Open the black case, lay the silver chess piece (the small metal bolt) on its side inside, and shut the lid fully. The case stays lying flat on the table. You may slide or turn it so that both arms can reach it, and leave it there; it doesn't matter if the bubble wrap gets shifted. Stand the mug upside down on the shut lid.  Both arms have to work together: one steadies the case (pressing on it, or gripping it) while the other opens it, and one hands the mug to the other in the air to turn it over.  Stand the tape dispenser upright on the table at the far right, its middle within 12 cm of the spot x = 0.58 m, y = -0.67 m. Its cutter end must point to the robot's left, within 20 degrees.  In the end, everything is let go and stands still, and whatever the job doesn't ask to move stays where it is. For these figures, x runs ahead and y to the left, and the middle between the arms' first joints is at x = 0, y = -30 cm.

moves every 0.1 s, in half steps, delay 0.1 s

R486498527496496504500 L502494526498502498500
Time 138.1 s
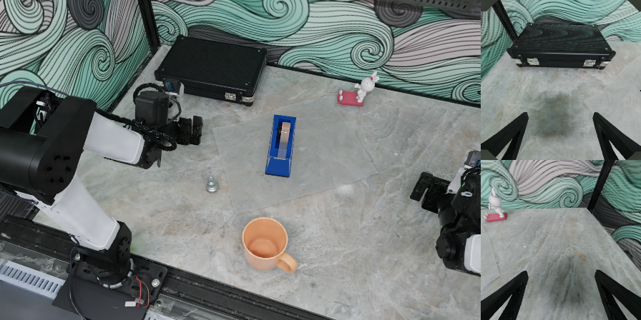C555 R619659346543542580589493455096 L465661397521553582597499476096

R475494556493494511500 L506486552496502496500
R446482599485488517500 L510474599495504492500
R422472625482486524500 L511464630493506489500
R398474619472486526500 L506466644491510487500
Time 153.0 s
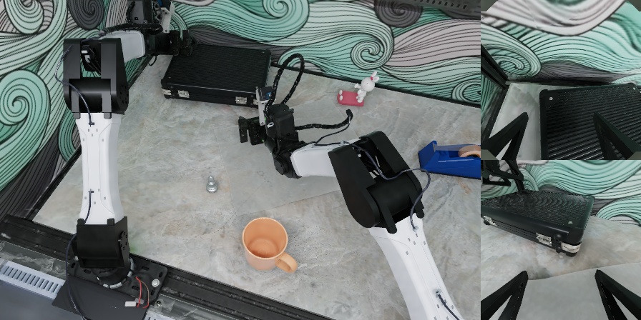C555 R515673411475536590596500527096 L458654468539554575592480467096

R502492502 L496514504
R502490502 L496510500
R500490502 L498504500
R500490502
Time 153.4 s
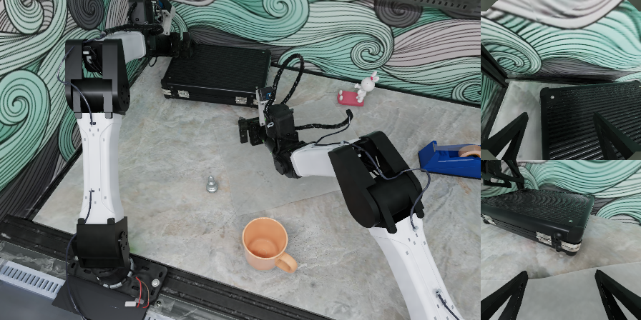C555 R515674411475537590596499527096 L457656468538555574592481467096

R500490502 L498496502
R500490500 L498496502
R498490500
R498490500
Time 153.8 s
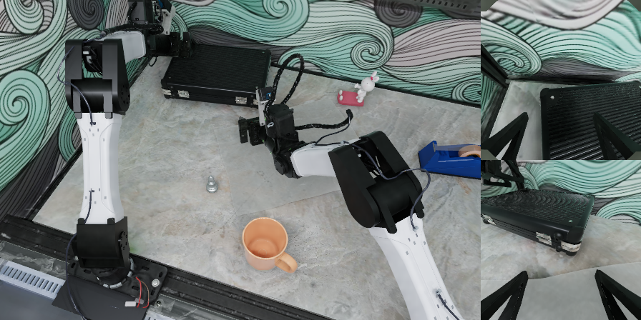C555 R515674411475537590596499527096 L457655468538555574592481467096

R498490500
R498490500
R493500533 L505520514
R487508563 L510540527
R484522574 L514554527
R491574557492502495500 L519560514
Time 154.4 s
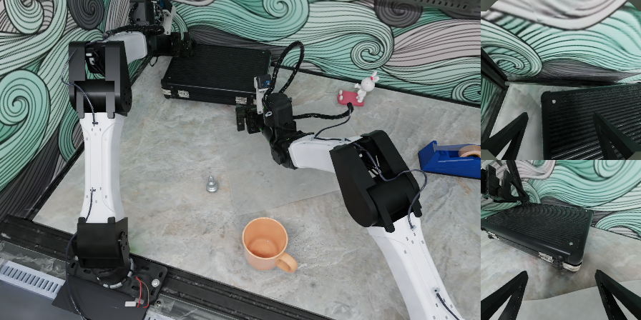C555 R512661421474526593596502526096 L457660471538555574592481467096

R496618526479500490500 L520538504
R493624513477500488500 L524524502
R494600503481500490500 L528518496
R494574501485500493500 L532512493
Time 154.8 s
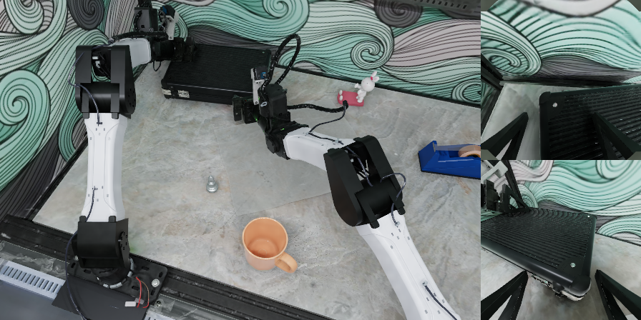C555 R511669426475531592597501526096 L459662473538554575592481467096

R494560497489500493500 L537510489
R494558495490498495500 L543510486
R495558492490500495500 L537510487
R497556494492500495500 L531510487
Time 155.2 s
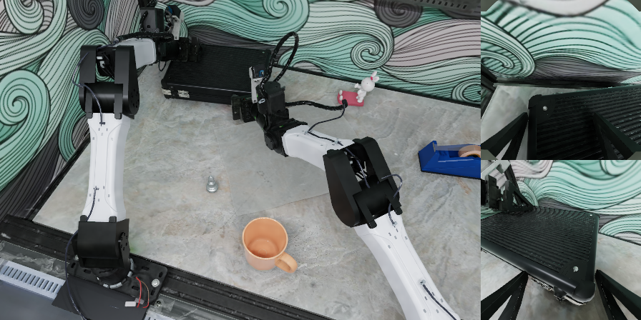C555 R510668427475532591596501526096 L462662473537554575593482467096

R497556492492500495500 L523510486
R497556494492500495500 L519510486
R497556494492500495500 L519510486
R497556494494500495500 L519510486
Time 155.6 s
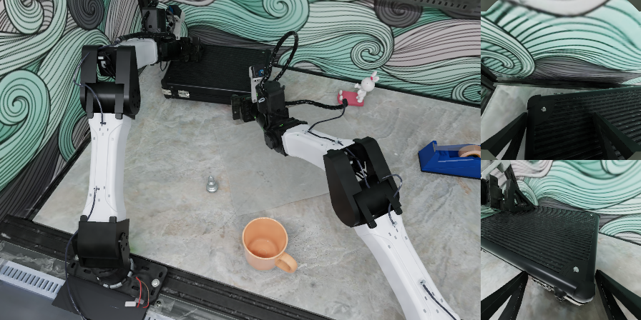C555 R510668427475533591596501526096 L462662473537554576593482468096

R497556492494500497500 L519510486496504498500
R497556492494500497500 L519510486496504498500
R499552494494500497500 L519510486
R502540496 L519510486496504498500
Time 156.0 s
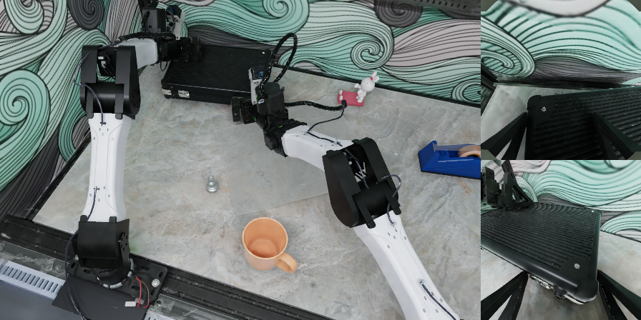C555 R510673426475535590596500526096 L462662473537553576593482468096

R502516498 L517510487496504498500
R500494502 L517510487494504499500
R500488502 L517510487494504499500
R500488502 L515510487494504499500
